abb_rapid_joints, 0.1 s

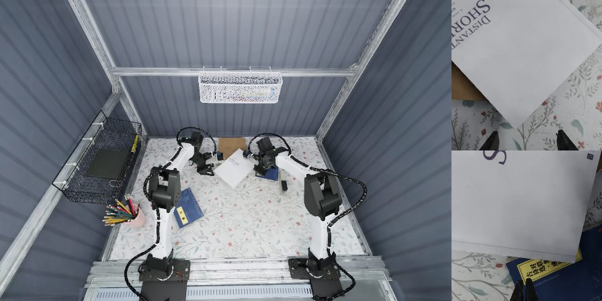R joints 21 119 92 -41 -3 -36, 451 -120 76, 33 19 -93, 82 -55 18, 0. L joints -12 130 111 -64 31 73, 439 122 87, 0 -52 -86, -100 -4 2, 51. Camera -98 55 913, 63 -1 -78, -1 -100 0
T_ROB_R: MoveAbsJ [21.1,119.1,92.5,-41.1,-2.7,-36.3], vmax, fine, tool0;
T_ROB_R: g_MoveTo 0.0;
T_ROB_L: MoveAbsJ [-12.4,130.3,110.8,-63.6,31.0,73.1], vmax, fine, tool0;
T_ROB_L: g_MoveTo 51.1;

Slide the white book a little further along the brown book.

T_ROB_R: MoveAbsJ [20.8,120.4,91.9,-39.6,-2.9,-36.6], vmax, fine, tool0;
T_ROB_L: MoveAbsJ [-11.8,133.1,111.4,-61.8,31.0,74.6], vmax, fine, tool0;
T_ROB_L: g_MoveTo 52.1;
